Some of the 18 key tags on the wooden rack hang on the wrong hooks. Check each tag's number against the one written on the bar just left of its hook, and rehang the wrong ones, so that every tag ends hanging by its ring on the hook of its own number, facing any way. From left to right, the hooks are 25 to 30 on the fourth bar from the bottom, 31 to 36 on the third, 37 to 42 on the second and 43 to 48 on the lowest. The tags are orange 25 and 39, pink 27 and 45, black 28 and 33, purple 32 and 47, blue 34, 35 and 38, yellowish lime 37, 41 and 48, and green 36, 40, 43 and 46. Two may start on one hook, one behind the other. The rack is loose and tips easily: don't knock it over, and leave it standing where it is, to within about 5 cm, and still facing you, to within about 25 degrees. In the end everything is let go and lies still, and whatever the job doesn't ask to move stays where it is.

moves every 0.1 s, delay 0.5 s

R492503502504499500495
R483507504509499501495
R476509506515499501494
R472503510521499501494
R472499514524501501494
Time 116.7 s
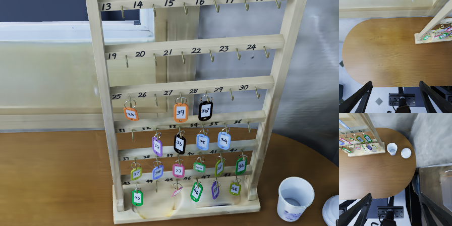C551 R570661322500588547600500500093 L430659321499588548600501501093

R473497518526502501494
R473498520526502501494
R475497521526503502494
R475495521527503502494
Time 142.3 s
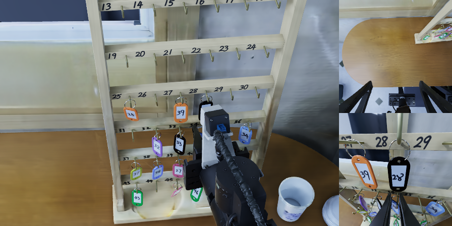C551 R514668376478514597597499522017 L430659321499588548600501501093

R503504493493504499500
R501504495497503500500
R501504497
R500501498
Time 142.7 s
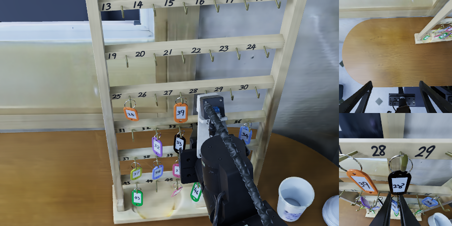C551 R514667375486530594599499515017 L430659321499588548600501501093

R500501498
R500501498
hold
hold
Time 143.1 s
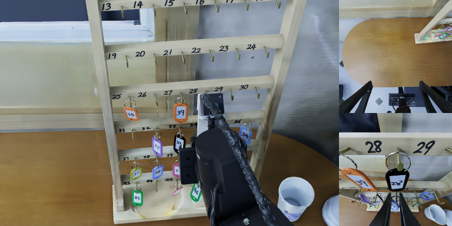C551 R515667374489537592599499512017 L430659321499588548600501501093

hold
hold
hold
R500500498
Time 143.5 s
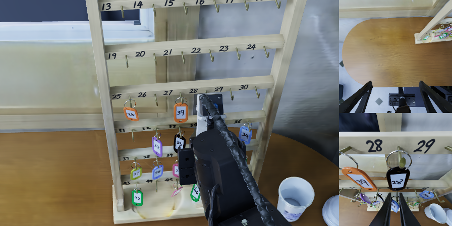C551 R514667373490537592599499511017 L430659321499588548600501501093

R501500497
R501498497
R502495497
R501491498502500501500
R501489498
R502486498503500501500
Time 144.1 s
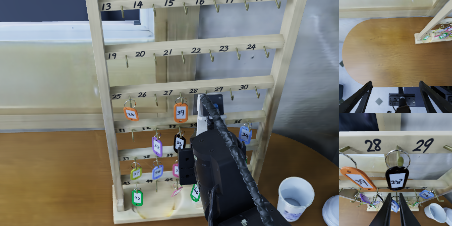C551 R515668373490537592599499510017 L430659321499588548600501501093

R502484497503500501500
R502482497504500502500
R502480497504500502500
R502479497504500502500
R502479498504500502500
R502478497505500502500
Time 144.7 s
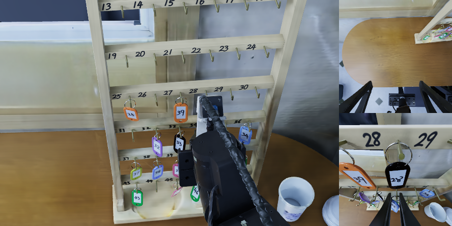C551 R515668373491538592599499511017 L430659321499588548600501501093

R502477496505500502500
R504477493505500502500
R505478490505499502500
R509482488503500501500
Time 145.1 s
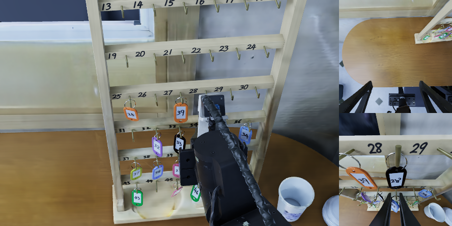C551 R515666372490536593599500511017 L430659321499588548600501501093

R511487487
R517492491499500500500
R521497494
R519499497497500499500
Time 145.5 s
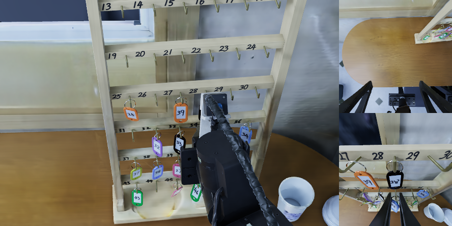C551 R515663371490534593599501510017 L430659321499588548600501501093

R516502500497499499500
R510502502497498499500
R508500504498497499500
R508499505498497499500
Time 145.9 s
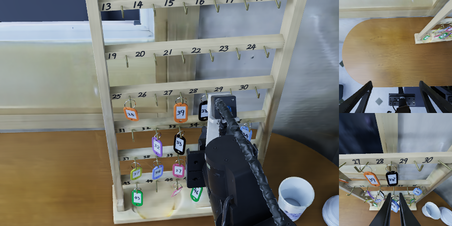C551 R518659368490532594599502510017 L430659321499588548600501501093

R505497504
R502497506
R500496508
R500496510
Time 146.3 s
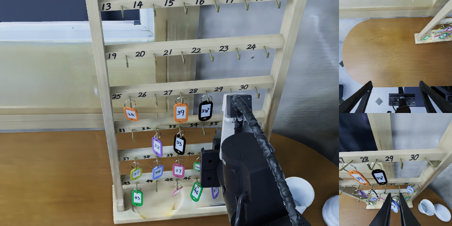C551 R523661368492535593600502508017 L430659321499588548600501501093

R500496509
R499495507
R498493506
R499493506
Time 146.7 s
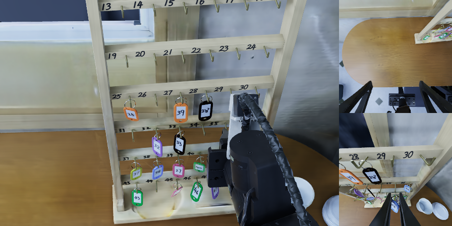C551 R525662369492537593600502508017 L430659321499588548600501501093

R499492506
R499492506
R499493505
R499497503
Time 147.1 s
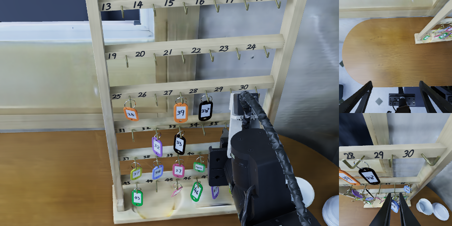C551 R526663370492538592600501509017 L430659321499588548600501501093

hold
hold
hold
hold
hold
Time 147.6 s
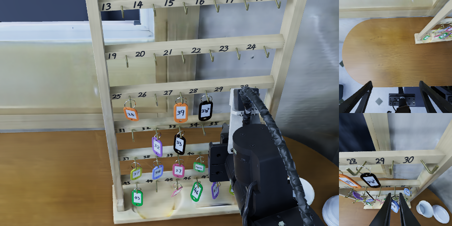C551 R525661371490537593599501510017 L430659321499588548600501501093

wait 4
R500501501
R499503502
R499507503499501500500
R499511503498501499500
R498512503497500499500
R498512502497500499500
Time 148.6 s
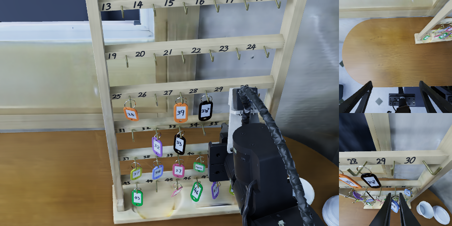C551 R525661371490537592599501511017 L430659321499588548600501501093

R499510502
R499509502498500499500
R499509502
R499509502498500499500
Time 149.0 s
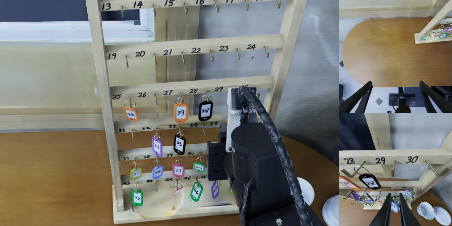C551 R525663372490537592599501511017 L430659321499588548600501501093

R499508502
R499508501498500499500
R499506501
R499504500
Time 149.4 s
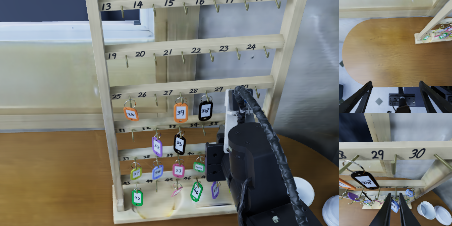C551 R524665373490539592599500511017 L430659321499588548600501501093

R500502500
R500502499
hold
hold
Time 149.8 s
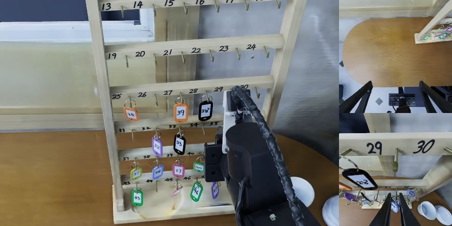C551 R524667374490540591599500511017 L430659321499588548600501501093

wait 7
R500501500499500500514
R500502500499500500514
R500501500499501500509
hold
hold
hold
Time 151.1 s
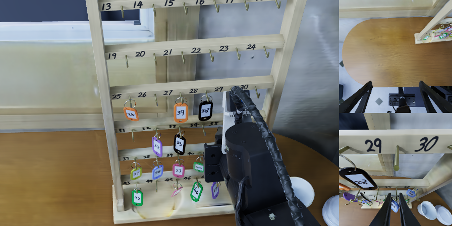C551 R524668374490541591599500511020 L430659321499588548600501501093

R500500494
R499499488500500500500
R501500481
R501499475501499501500
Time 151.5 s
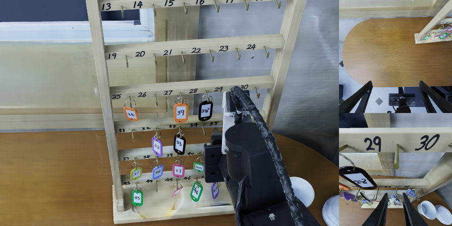C551 R524668374490541591599500511030 L430659321499588548600501501093

R508498476509497502500
R514496481516494504500
R516495489523492505500
R515488497528489506500
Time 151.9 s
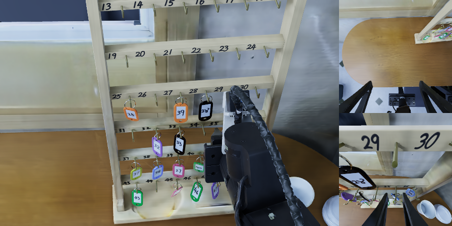C551 R524668373491542590599499510030 L430659321499588548600501501093

R510479501532487506500
R506473501533486506500
R500469500528488505500
R498473499525488504500
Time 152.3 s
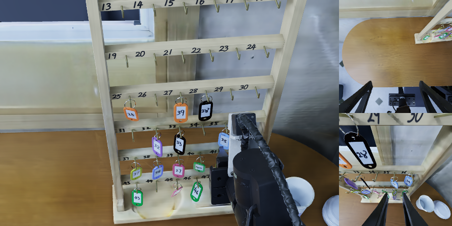C551 R527673366489538592599499512030 L430659321499588548600501501093

R498481498521489503500
R500489497519490502500
R501493497516492501500
R499493497512493501500
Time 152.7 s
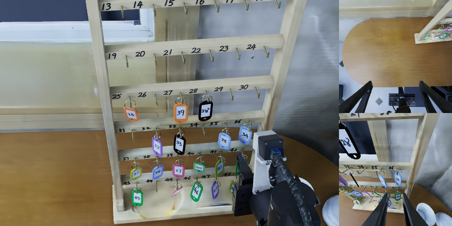C551 R535675367482518597598501518030 L430659321499588548600501501093

R499492498509494500500
R500494497506495500500
R499497497504496500500
R497498496503497500500
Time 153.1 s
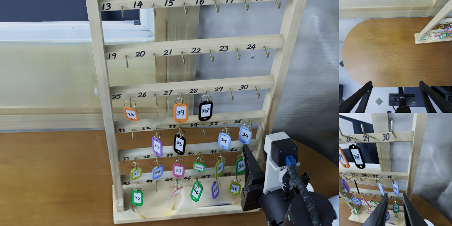C551 R536671369475500597597500525030 L430659321499588548600501501093

R496498496503497500500
R497499496502498500500
R497500496
R498501496
